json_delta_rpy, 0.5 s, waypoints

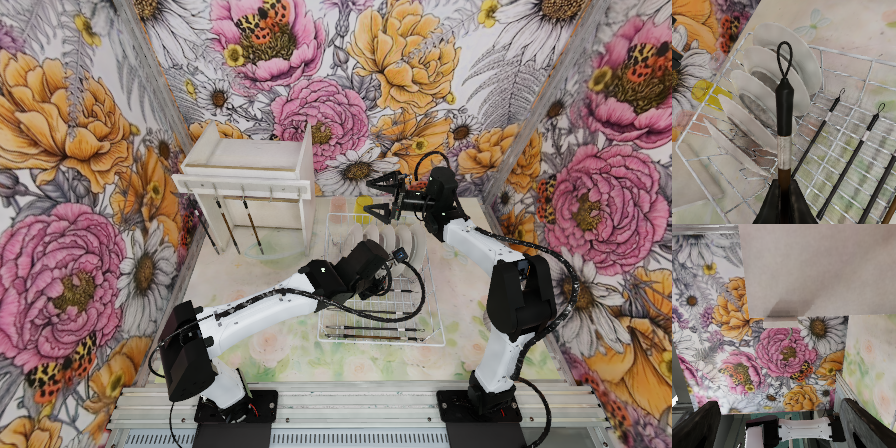R 434 -32 331, 14 99 -1, -2 0 -100, 87. L 268 -43 234, 61 -45 -66, -78 -48 -40, 6. Camera -128 59 873, 65 0 -76, 0 -100 0

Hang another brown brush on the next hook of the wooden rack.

{"right": {"position": {"x": -0.1, "y": 0.1, "z": 0.0}, "rotation": {"roll": 0.0, "pitch": -0.1, "yaw": 0.0}, "grip": 0.93}, "left": {"position": {"x": 40.2, "y": 75.2, "z": 37.8}, "rotation": {"roll": -19.7, "pitch": -12.7, "yaw": 14.3}, "grip": 0.00}}
